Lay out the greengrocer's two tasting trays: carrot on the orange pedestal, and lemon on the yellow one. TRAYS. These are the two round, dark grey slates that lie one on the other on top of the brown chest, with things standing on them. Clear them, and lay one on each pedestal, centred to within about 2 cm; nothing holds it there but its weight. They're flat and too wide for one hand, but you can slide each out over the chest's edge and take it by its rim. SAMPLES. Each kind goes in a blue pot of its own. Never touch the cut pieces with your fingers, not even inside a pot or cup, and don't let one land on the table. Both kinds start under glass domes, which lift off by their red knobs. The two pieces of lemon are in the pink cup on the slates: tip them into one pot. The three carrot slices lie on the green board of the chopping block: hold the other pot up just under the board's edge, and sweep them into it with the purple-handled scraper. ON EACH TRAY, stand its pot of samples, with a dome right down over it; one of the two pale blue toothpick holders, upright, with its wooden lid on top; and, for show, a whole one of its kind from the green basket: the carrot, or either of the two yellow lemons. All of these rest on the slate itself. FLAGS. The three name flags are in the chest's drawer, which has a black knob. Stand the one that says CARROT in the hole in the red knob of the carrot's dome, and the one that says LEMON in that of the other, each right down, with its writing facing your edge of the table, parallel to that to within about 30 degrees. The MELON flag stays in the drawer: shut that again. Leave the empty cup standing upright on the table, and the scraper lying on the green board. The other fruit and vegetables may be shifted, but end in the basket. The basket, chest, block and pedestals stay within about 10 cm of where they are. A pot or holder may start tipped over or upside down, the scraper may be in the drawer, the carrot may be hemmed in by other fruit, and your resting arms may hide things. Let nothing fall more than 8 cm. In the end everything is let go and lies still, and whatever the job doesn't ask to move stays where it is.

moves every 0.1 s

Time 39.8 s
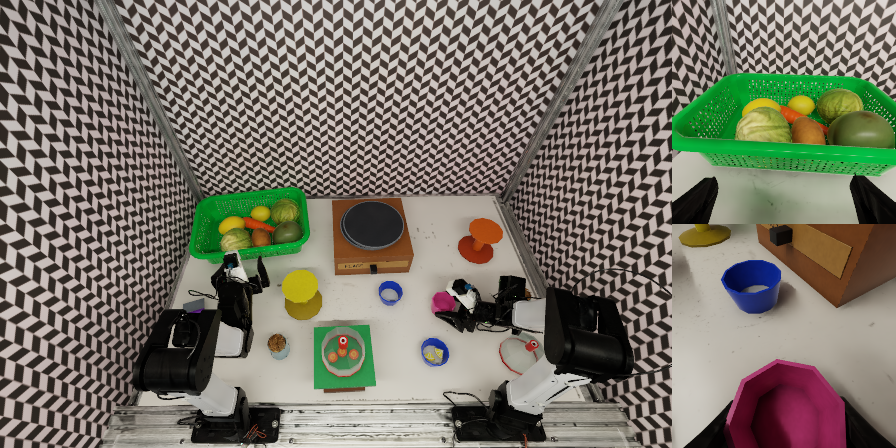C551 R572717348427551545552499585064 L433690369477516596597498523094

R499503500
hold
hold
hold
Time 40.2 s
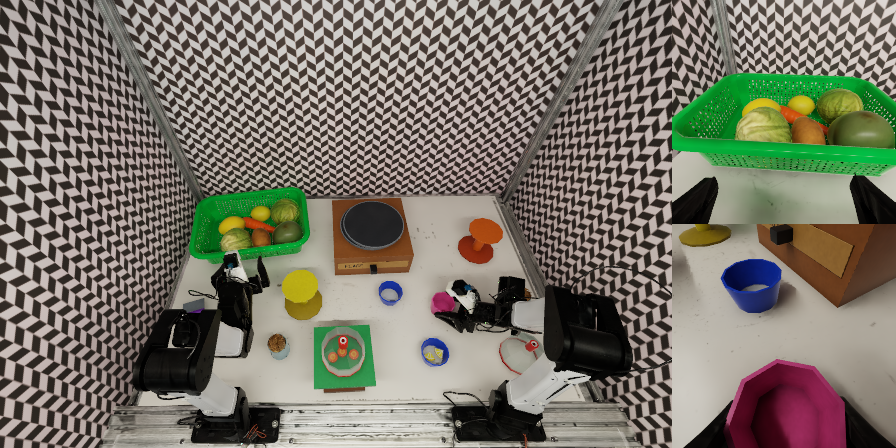C551 R572717348427551545552498586064 L433690369477516596597498523094

hold
hold
hold
R499500499499500500518 L511491511498503500460
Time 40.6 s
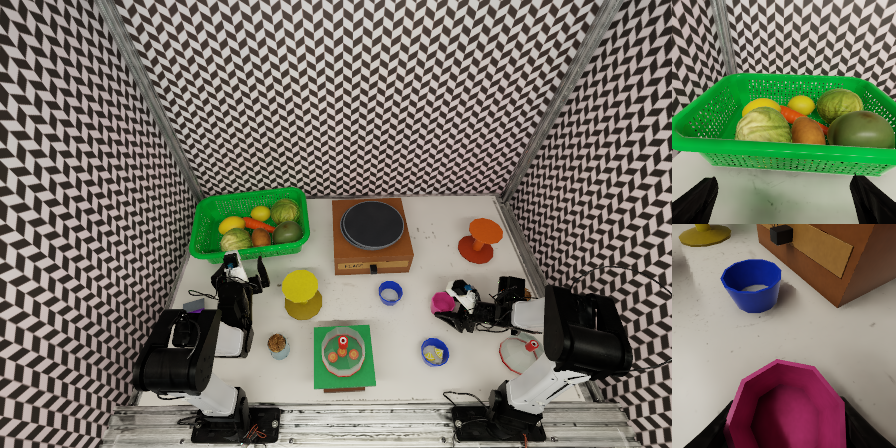C551 R572717348427551545552498586064 L433690369477517596597498523085

R500500499500500500518 L522481522495507499460
R500500499499500500516 L536471535492511498460
L544469540490514498472
L552485541484517498481
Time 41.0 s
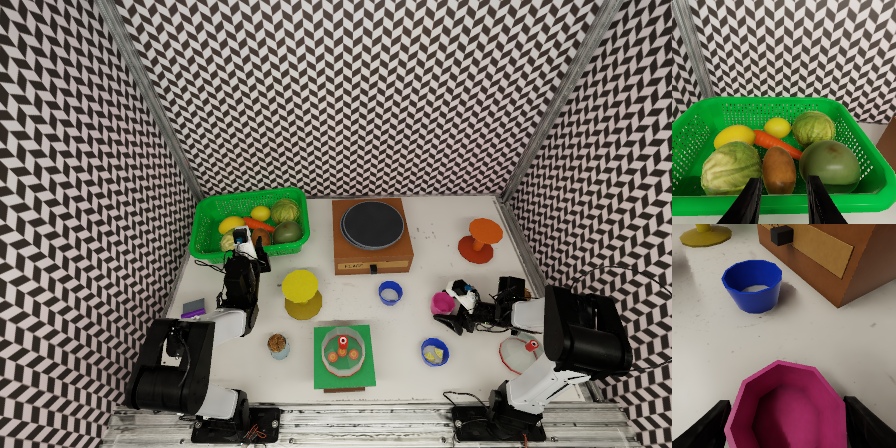C551 R572717348427551545552498586080 L444676381488517598599497513029

L556501540479518498495
R504496498 L561512540476520498500
R509492496 L564519540475520498500
R512488495 L566523537476521498500
